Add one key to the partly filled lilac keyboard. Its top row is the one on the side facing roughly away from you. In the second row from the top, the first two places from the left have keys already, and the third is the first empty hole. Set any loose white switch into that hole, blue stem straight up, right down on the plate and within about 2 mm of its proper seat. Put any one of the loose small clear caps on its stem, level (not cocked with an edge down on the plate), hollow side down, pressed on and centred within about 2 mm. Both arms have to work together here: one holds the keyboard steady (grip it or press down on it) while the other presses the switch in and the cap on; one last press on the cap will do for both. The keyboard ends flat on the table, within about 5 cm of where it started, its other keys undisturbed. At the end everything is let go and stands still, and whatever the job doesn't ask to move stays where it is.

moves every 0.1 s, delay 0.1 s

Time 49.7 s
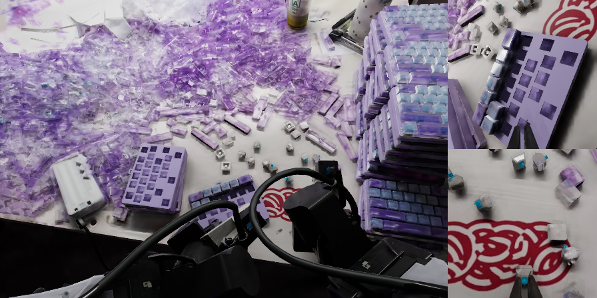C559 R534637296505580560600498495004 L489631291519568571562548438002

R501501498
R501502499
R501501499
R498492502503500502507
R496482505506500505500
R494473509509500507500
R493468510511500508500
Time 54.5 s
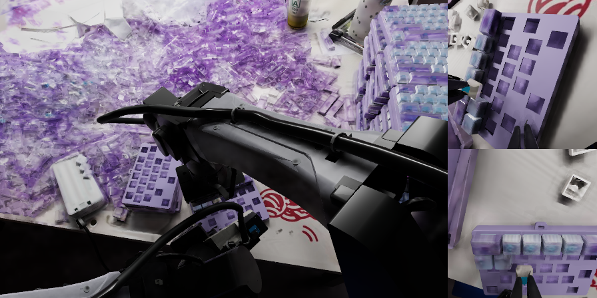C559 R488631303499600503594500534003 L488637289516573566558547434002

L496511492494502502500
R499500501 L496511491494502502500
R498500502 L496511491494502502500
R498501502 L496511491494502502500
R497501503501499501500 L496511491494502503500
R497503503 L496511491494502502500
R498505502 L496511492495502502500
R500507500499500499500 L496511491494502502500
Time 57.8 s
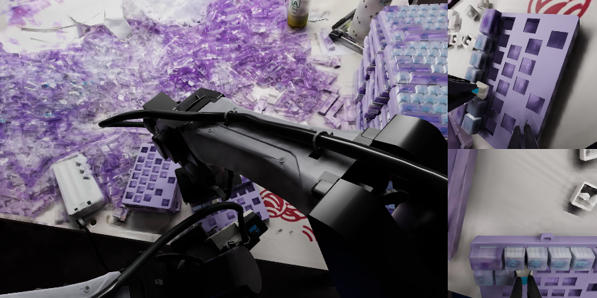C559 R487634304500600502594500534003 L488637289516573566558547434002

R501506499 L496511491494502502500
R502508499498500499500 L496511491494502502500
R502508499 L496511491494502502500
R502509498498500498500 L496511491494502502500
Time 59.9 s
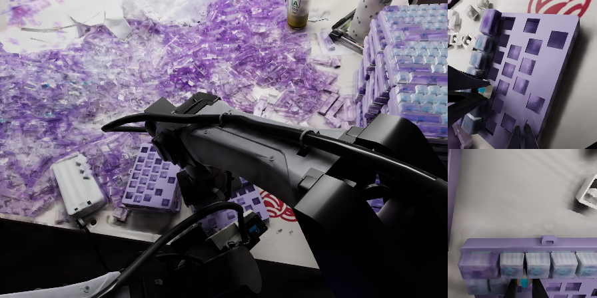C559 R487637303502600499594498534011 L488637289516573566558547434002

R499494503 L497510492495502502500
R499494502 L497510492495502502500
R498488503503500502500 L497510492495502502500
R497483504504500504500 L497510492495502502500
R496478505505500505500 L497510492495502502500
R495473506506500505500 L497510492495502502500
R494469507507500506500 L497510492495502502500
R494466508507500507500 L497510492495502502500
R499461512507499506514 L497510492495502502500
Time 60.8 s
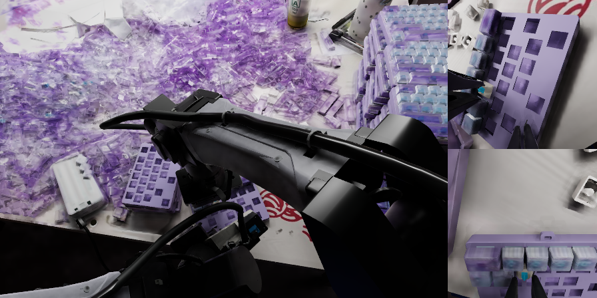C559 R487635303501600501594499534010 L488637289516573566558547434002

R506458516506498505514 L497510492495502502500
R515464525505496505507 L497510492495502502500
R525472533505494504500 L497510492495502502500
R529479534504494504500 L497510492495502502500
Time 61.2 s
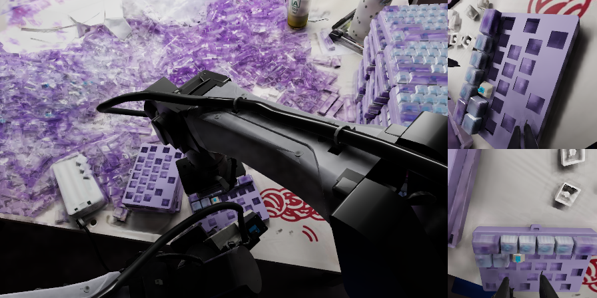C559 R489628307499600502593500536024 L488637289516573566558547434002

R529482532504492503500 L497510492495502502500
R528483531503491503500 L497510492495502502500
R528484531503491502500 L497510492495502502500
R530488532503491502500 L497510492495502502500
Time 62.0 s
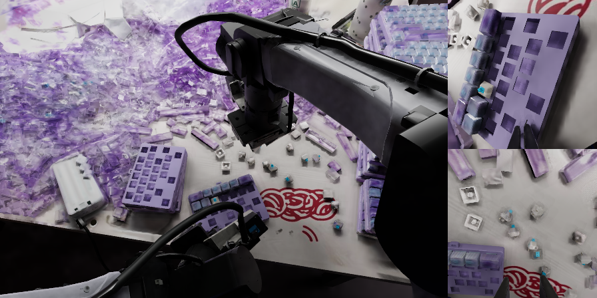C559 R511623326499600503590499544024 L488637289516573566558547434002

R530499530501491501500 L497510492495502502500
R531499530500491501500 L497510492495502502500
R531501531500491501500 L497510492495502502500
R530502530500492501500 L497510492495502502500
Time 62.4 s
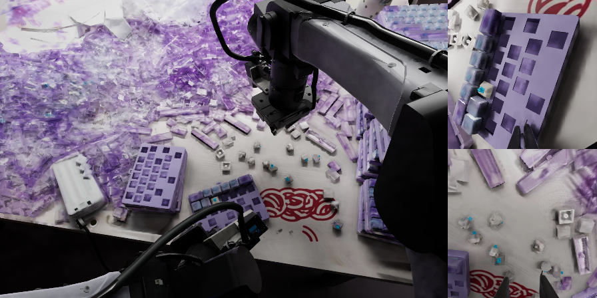C559 R522623335500600502587499549024 L488637289516573566558547434002

R520502520501493501500 L497510492495502502500
R512509514501493501500 L497510492495502502500
R508514510501494501500 L497510492495502502500
R507518510500495501500 L497510492495502502500
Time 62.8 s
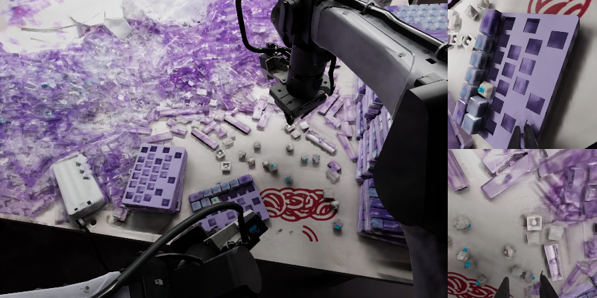C559 R529624341500600501585499553024 L488637289516573566558547434002

R508519509500496501500 L497510492495502502500
R509515507500497501500 L497510492495502502500
R506513504 L497510492495502502500
R504514500 L497510492495502502500
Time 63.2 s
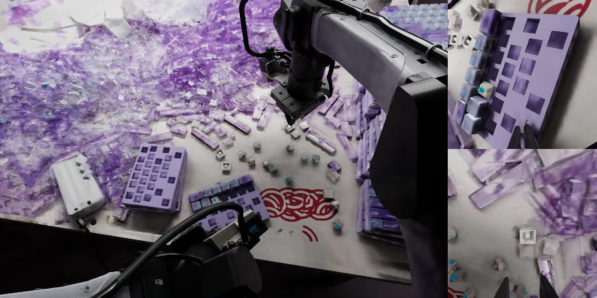C559 R530629344500600503583498556024 L488637289516573566558547434002

R504516498 L497510492495502502500
R504517497498498500500 L497510492495502502500
R503516498 L497510492495502502500
R504516498 L497510492495502502500
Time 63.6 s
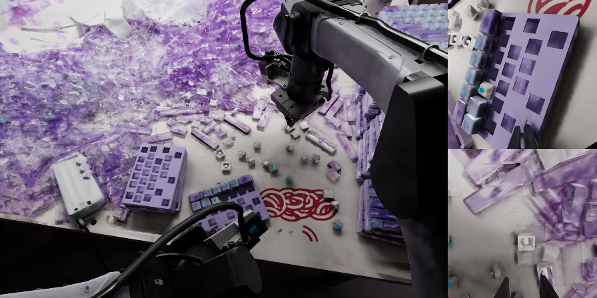C559 R530631344500600503582498557024 L488637289516573566558547434002

R504514498 L497510492495502502500
R504511497 L497510492495502502500
R504509497 L497510492495502502500
R504508498 L497510492495502502500
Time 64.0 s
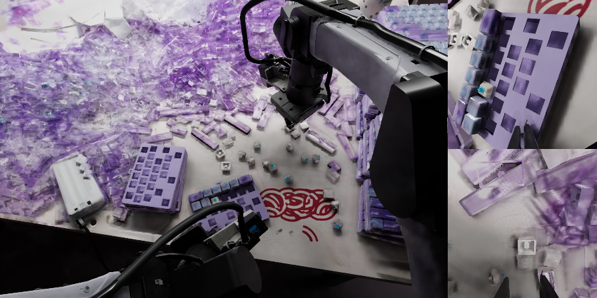C559 R530633344500600503582498558024 L488637289516573566558547434002

R504508498 L497510492495502502500
R503508498 L496510492495502502500
R503506498 L497510492495502502500
R502504499 L496511492494502502500
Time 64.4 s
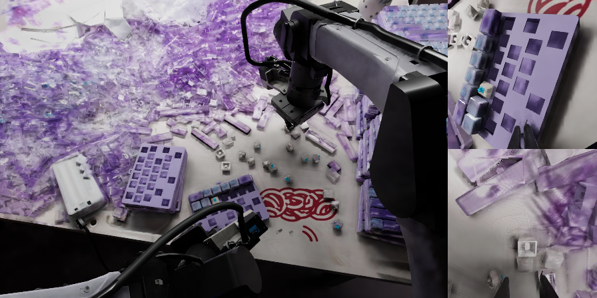C559 R531634344500600502581499558024 L488637289516573566558547434002

R501502500 L496511492495502502500
L496511491494502503500
L496511492494502503500
L496511492495502502500
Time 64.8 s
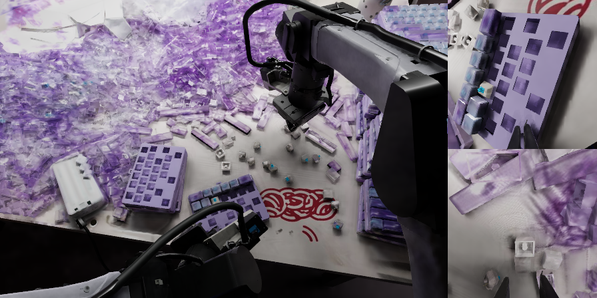C559 R531635344500600502581499558024 L488637289516573566558547434002

R499503500 L497510492495502502500
R499506500498500500500 L496511492495502502500
R499508499 L496511492495502502500
R499508500 L496511492495502502500
R499504502500499500500 L496511491494502503500
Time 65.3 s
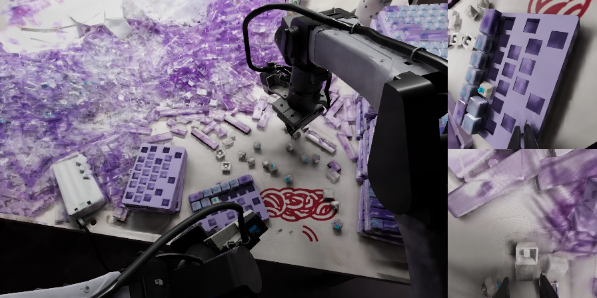C559 R531638343501600499581500558024 L488637289516573566558547434002

R499503502 L496511491494502503500
R499503501 L497511492495502502500
L497510492495502502500
L497510492495502502500
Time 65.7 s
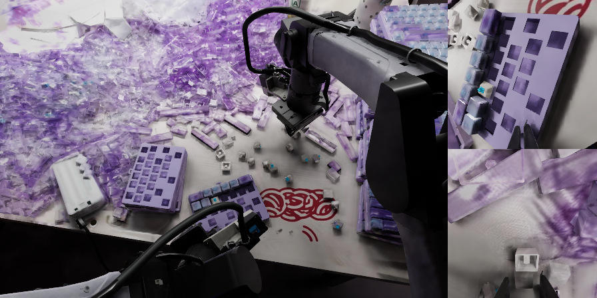C559 R531639343501600499581500559024 L488637289516573566558547434002

L497510492495502502500
L497510492495502502500
L497510492495502502500
L497510492495502502500
L497510492495502502500
R499499500499499500495 L497510492495502502500
R499499500499499500495 L497510492495502502500
R499499501500500501494 L497510492495502502500
R499497503501500501494 L497510492495502502500
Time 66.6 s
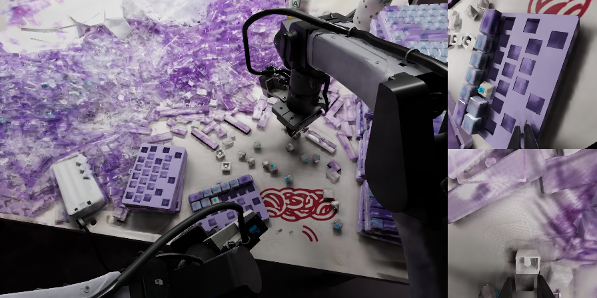C559 R531640343501600499581500559018 L488637289516573566558547434002

R499496502501500501494 L497510492495502502500
R500496502501500500494 L497510492495502502500
R500496503501500500495 L497510492495502502500
R500496503501500500495 L497510492495502502500
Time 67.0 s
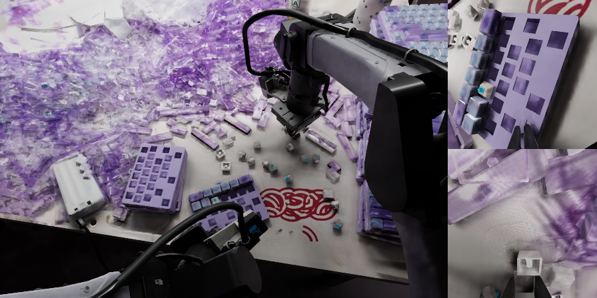C559 R531640343500600499581501559015 L488637289516573566558547434002

R499488505503500501507 L497510492495502502500
R499480505505500501500 L497510492495502502500
R499472507507500502500 L497510492495502502500
R498463509509500502500 L497510492495502502500
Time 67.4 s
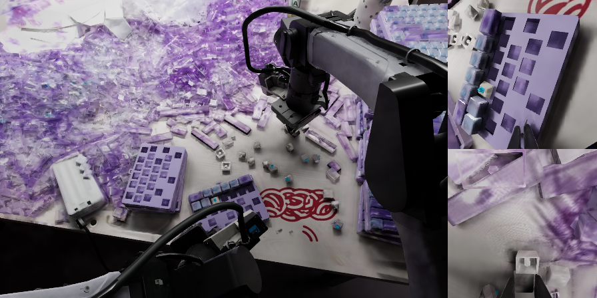C559 R531639344500600500580500559015 L488637289516573566558547434002

R490451500508502502500 L496510492495502502500
R482442491507504502500 L497510492495502502500
R474452483506506502500 L496511492495502502500
R465465478506507502500 L496511492494502502500
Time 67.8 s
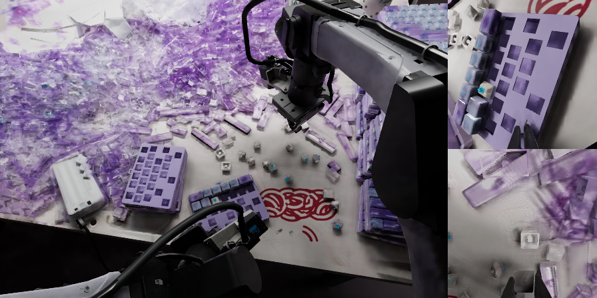C559 R529631342499600502581500558015 L488637289516573566558547434002

R463480469503508501500 L496511492494502502500
R475490474501508500500 L496511491494502503500
R478492474501508500500 L496511491495502502500
R477491473502509500500 L496511492495502502500
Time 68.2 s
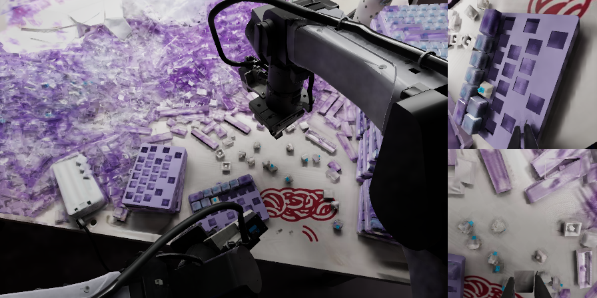C559 R518626334499600503583500555015 L488637289516573566558547434002

R472488468502509500500 L496511492494502502500
R477487476503508501500 L496511491494502503500
R477488476502508500500 L496511491495502503500
R477490473502509500500 L496511492495502502500
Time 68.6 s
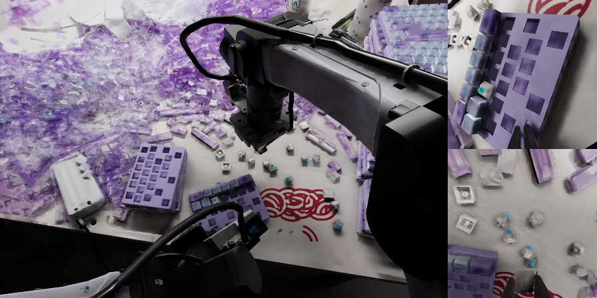C559 R511626327499600502585500552015 L488637289516573566558547434002

R474491468501510500500 L497510492495502502500
R478490474502508500500 L496510492495502502500
R478489475503508501500 L496511492495502502500
R478490473502509501500 L496511492494502502500
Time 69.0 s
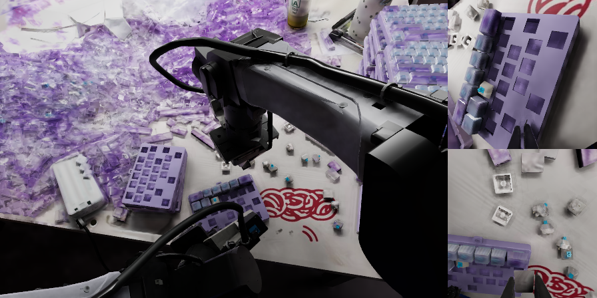C559 R501626318499600501588500547015 L488637289516573566558547434002

R474490468502509500500 L496511492494502503500
R479490475502508500500 L496511491494502503500
R483496477502508500500 L496511492495502502500
R487500480502508500500 L497510492495502502500
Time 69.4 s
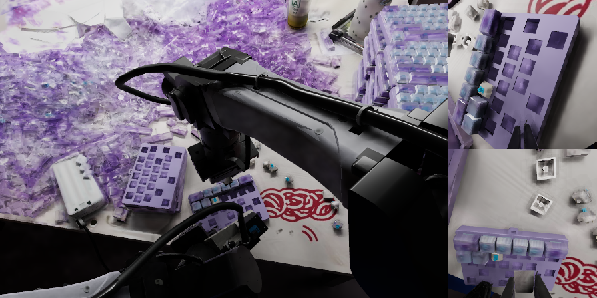C559 R493626310500600500590500543015 L488637289516573566558547434002

R488502481502508500500 L496511492495502502500
R487500482502507501500 L496511492495502502500
R491499486502506501500 L496511492495502502500
R497500490502505500500 L496511491494502503500
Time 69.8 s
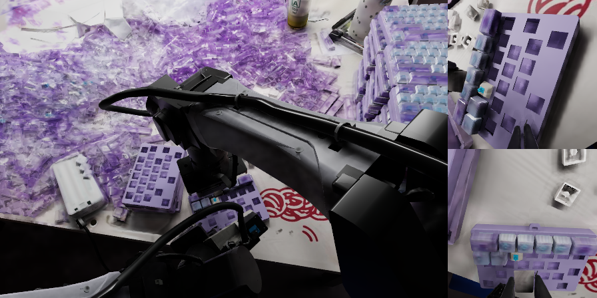C559 R488628305500600500593500538015 L488637289516573566558547434002

R499502493502504500500 L496511492494502503500
R500503495502503500500 L496511492495502502500
R501503495 L497510492495502502500
R501505495 L496510492495502502500
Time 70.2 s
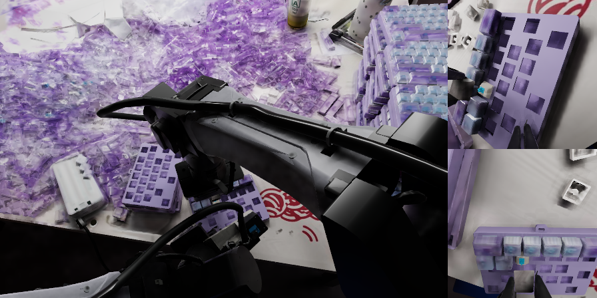C559 R487630304499600501594501535015 L488637289516573566558547434002

R501506494 L496511492495502502500
R502505494 L496511491494502503500
R502503494 L496511491494502503500
R502501494 L497511492495502502500
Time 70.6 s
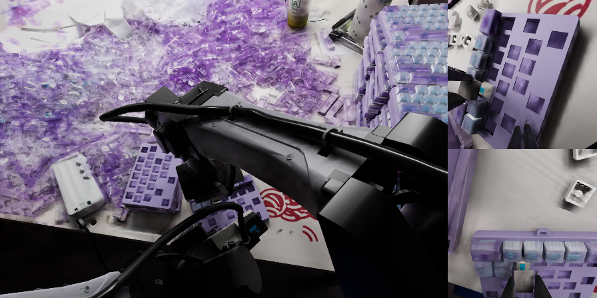C559 R487632304499600501594501535015 L488637289516573566558547434002

R501500495 L497510492495502502500
R501500495 L497510492495502502500
R501500495 L497510492495502502500
R501499496 L496510492495502502500
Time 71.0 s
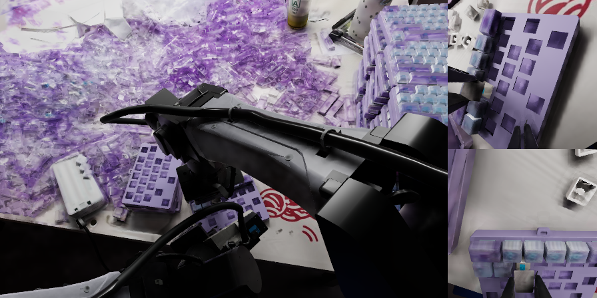C559 R487633303499600501594501534015 L488637289516573566558547434002

R501497498 L497510492495502502500
R501495501 L496511492494502502500
R500494502 L496511492494502502500
R500495502 L496511491494502502500
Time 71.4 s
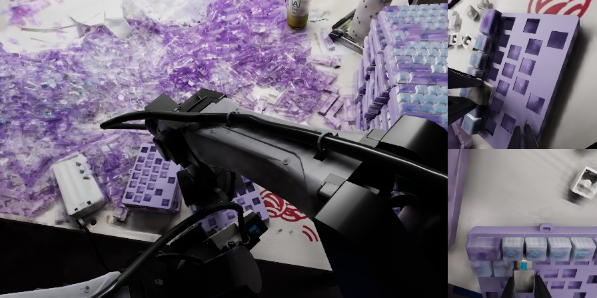C559 R487633302500600500594500534015 L488637289516573566558547434002

R500497501 L496511491494502503500
L496511492495502503500
L496511492495502502500
L497510492495502502500
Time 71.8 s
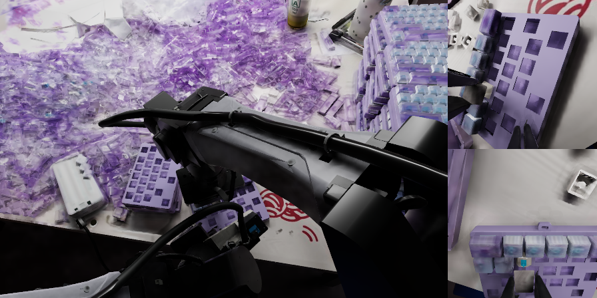C559 R487632302499600501594500534015 L488637289516573566558547434002

R500500502 L496510492495502502500
R499501503501500500500 L496511492495502502500
R499501505 L496511492494502502500
R498501506502500501500 L496511491494502503500
R499503505 L496511491494502503500
R500504503 L496511492495502502500
R502506501 L497510492495502502500
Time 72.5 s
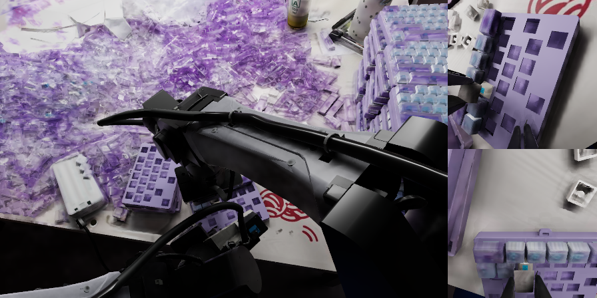C559 R487632304498600504594500534015 L488637289516573566558547434002

R502506500499500498500 L496511491494502502500
R502505500 L496511492494502502500
R502505500 L496511492494502503500
R502505500 L496511491495502503500
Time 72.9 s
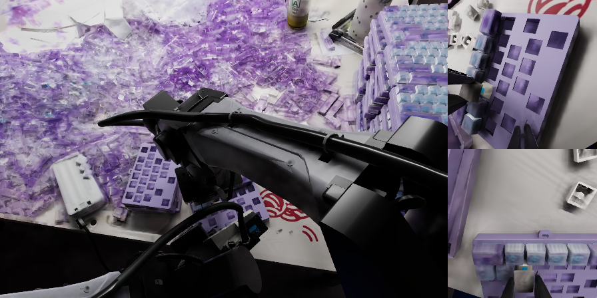C559 R487633304498600505594500534015 L488637289516573566558547434002

R502505500 L496511491495502502500
R501505500 L497510492495502502500
R501505500 L496510492495502502500
R500505501 L496511492494502502500
R500505501 L496511492494502503500
R500504501 L496511491494502503500
R500502501 L496511492495502502500
R499499502 L497510492495502502500
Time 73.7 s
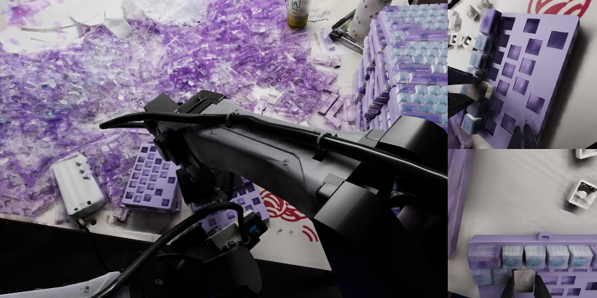C559 R487634304499600503594499534015 L488637289516573566558547434002

R499498502 L496511492495502502500
L496511492495502502500
L496511492494502502500
L496511491494502503500
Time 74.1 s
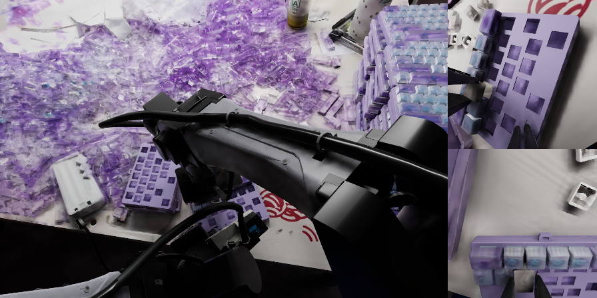C559 R487634304499600504594500534015 L488637289516573566558547434002

L496511491494502503500
R501500500 L496511492495502502500
R501502500 L497510492495502502500
R501504499499500499500 L496511491494502502500
R502506498 L496511492494502502500
R502507498498500498500 L496511492495502503500
R502507498 L496511491495502503500
R501506499 L496511492495502502500
R502506498 L497510492495502502500
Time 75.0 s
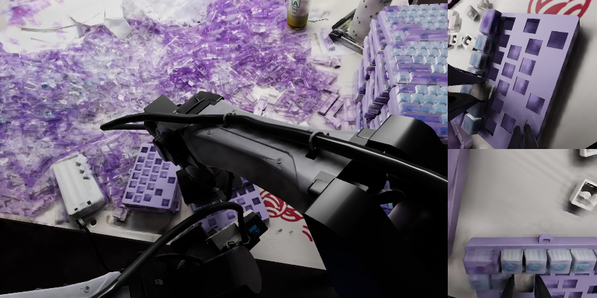C559 R487635304501600502594499534015 L488637289516573566558547434002

R503506497498500499500 L496510492495502502500
R503506497 L496510492495502502500
R503506497 L496511492495502502500
R501506497 L496511491494502503500
R501506497 L496511491494502503500
R501506497 L496511492495502502500
R502505497 L497510492495502502500
R502505497 L496511492495502502500
R502505497 L496511492494502502500
R502505497 L496511491494502502500
R502505497 L496511491494502503500
R501501498500500499500 L496511492495502503500
R500498500500500500500 L496511492495502502500
R501498501500500500514 L497510492495502502500
R500498501500500501506 L496510492495502502500
R499498500 L496511492494502502500
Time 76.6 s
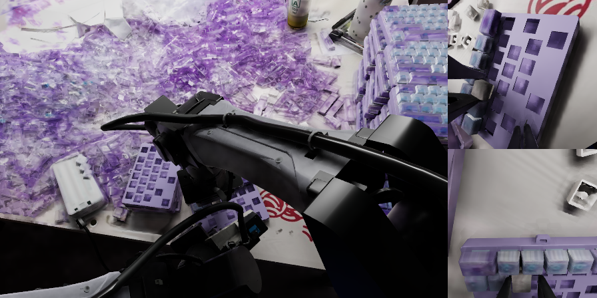C559 R488636304502600503594497534023 L488637289516573566558547434002

R498498500 L496511491494502502500
R499498500 L496511491494502503500
R499498500 L496511492494502503500
R499498500 L496511491494502502500
R498493501502500501500 L497510492495502502500
R497488502503500502500 L496511491494502502500
R497484503504500503500 L496511491494502502500
R497479505504500504500 L496511492494502502500
R497479504504500504500 L496511492494502502500
R496480504504500504500 L496511491494502503500
R496479504504500504500 L496511491494502503500
R496480504504500504500 L496511492494502502500
R496480504504500504500 L497510492495502502500
R496480504504500504500 L496511491494502502500
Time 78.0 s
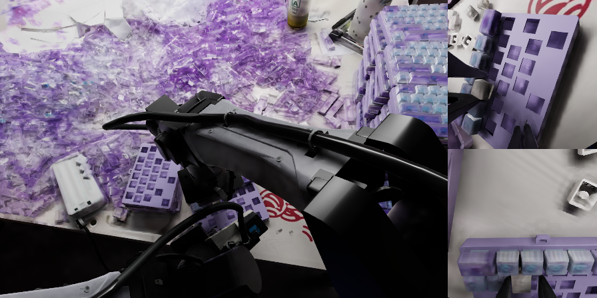C559 R488636304501600502594498534021 L488637289516573566558547434002

R497481504504500504500 L496511491494502502500
R497486504503500503500 L496511491494502503500
R499493502 L496511491494502503500
L496511492494502502500
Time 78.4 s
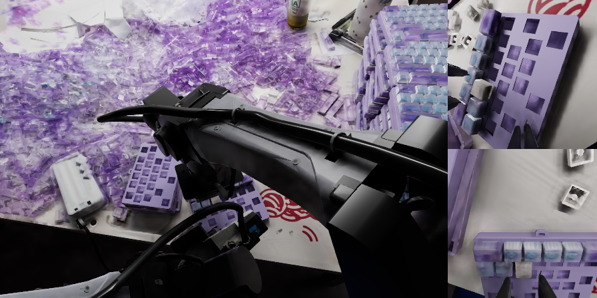C559 R487631305498600505594500534021 L488637289516573566558547434002

L497510492495502502500
L496511491494502503500
R499500501500501500495 L496511491494502502500
R499500501500500500495 L497510492495502502500
R499500501501500500494 L496511491494502503500
R500501500500501500494 L496511491494502502500
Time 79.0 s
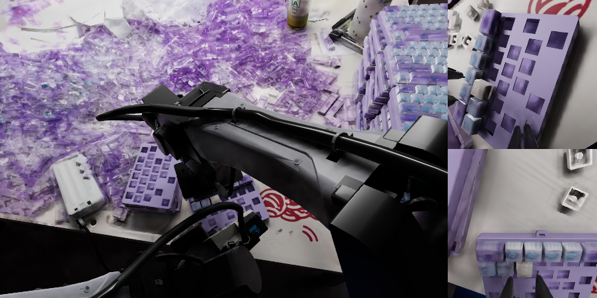C559 R487630305497600506594501534016 L488637289516573566558547434002

R501501499500501500495 L497510492495502502500
R500501499500501500495 L496511491494502502500
L496511492494502502500
L496511492494502502500
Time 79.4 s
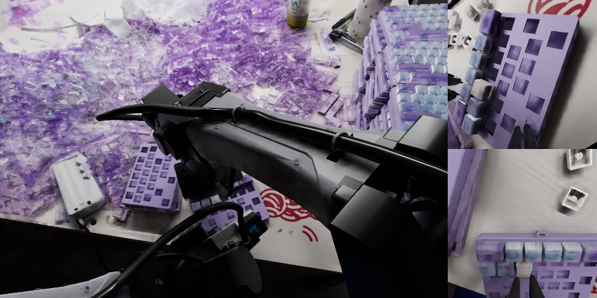C559 R486630305497600506594501534005 L488637289516573566558547434002

L496511491494502502500
L496511491494502503500
L496511491494502503500
R501503499499500500500 L496511492495502502500
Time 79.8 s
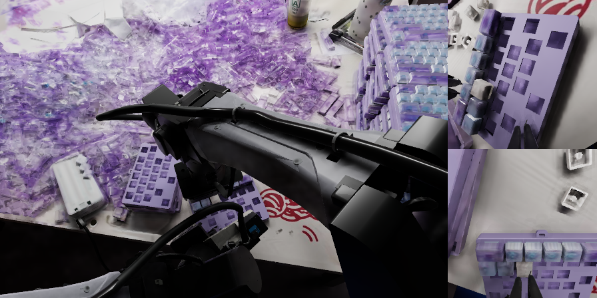C559 R486630305497600506594501534004 L488637289516573566558547434002

R501505498498500499500 L497510492495502502500
R501507497 L496511491494502502500
R501509497497499499500 L496511491494502502500
R501511496497499498500 L496511492494502502500
R501513495496499498500 L496511492494502502500
R501515495496500498500 L496511491494502503500
R502517495495500498500 L496511491494502503500
R503521493494500497500 L496511492495502502500
R505525492494499496500 L497510492495502502500
R506529491493499494500 L496511491494502502500
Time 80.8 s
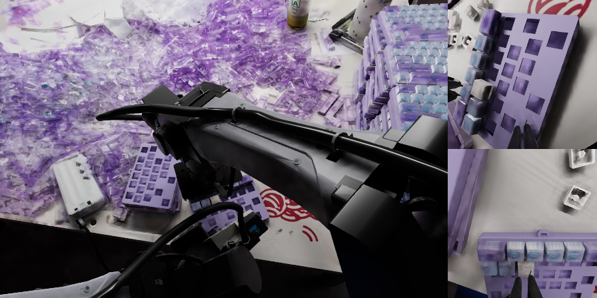C559 R486631305497600505594501533004 L488637289516573566558547434002

R507531490493499494500 L496511492494502502500
R508532490493500494500 L496511491494502503500
R509530490493500494500 L496511491494502503500
R507526492494500495500 L496511492495502502500
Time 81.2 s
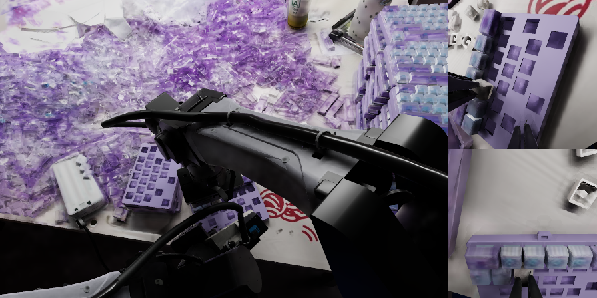C559 R487634304499600502594500533004 L488637289516573566558547434002

R508528491493499494500 L497510492495502502500
R509530490493499494500 L496511491494502502500
R509532489493499494500 L496511491494502502500
R510534488492500493500 L496511491494502502500
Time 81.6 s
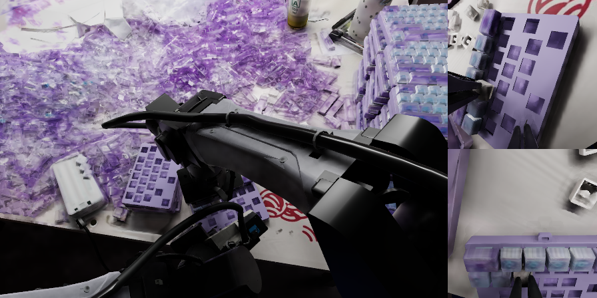C559 R487635304499600502594500533004 L488637289516573566558547434002

R511536487491500492500 L496511491494502502500
R512539486491500492500 L496511492494502503500
R512539487491499492500 L496511492494502503500
R512539487491500492500 L496511491494502502500
R512538486491500492500 L497510492495502502500
R512538486491500492500 L496511491495502502500
R512539486491499492500 L496511491494502502500
R512539486491499492500 L496511492494502503500
R512539486491499492500 L496511492494502502500
R512539486491500492500 L496511491495502502500
R512539486491500492500 L496511491494502503500
R508525491494500495500 L496511491494502503500
R504511495497500498500 L496511492495502502500
R499498500500499500500 L497510492495502502500
R499498499 L496511491494502502500
R498490501501500502500 L500503497498501500500
R496482503503500504500 L503495502502499499500
R495474505505500505500 L503489502503499497500
R494469505506499506500 L503484501504500495500
R496467505504499505516 L503478501505500493500
R499465504502500503516 L504475502506500492500
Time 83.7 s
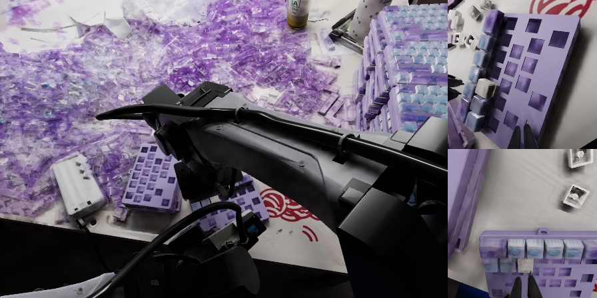C559 R486628305495600506594502533008 L488635289517572567559547434002

R503465505502500502508 L502476498505500495500
R505465507502499503500 L501475496504499497500
R504474507502499503500 L504474497504498496500
R502484507502499502500 L510471501505497493500
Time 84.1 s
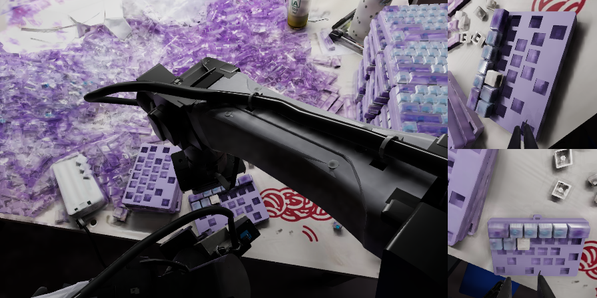C559 R487619305495600507594503533020 L485632287518573566557548433002

R500492504 L511472502505497492500
R499495502 L510474502505497493500
R499495503 L510474501505498493500
R499495503 L510477503505498493500
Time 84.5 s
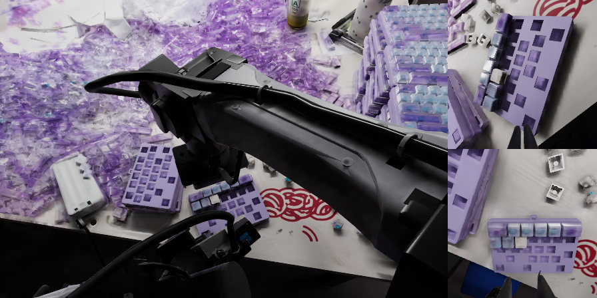C559 R488617305494600507594503533020 L485629285518572567557548433002

R499496502 L510479504504497492500
R500498502 L509481504504497493500
L509482504504498494500
L510482505504498494500
